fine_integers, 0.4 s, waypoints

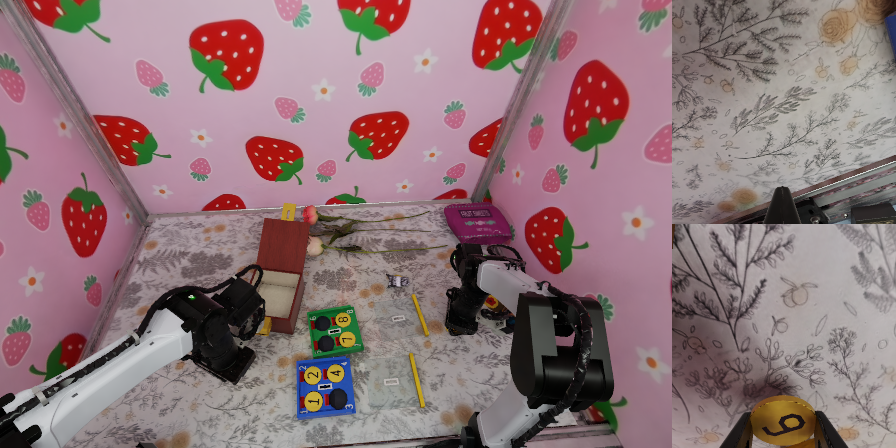R 274 -345 36, -1 0 -100, -91 41 1, 39. L 173 174 113, -2 1 -100, -51 -86 0, 0. Camera -75 -23 810, 68 -5 -73, -7 -100 0
27351,-34516,3610,17095,-26336,-109,3915,17333,17394,11343,-30247,8203,289,0

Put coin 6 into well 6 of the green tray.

28712,-22545,6807,23443,-20940,-54,0,17339,17393,11356,-30232,8202,291,0
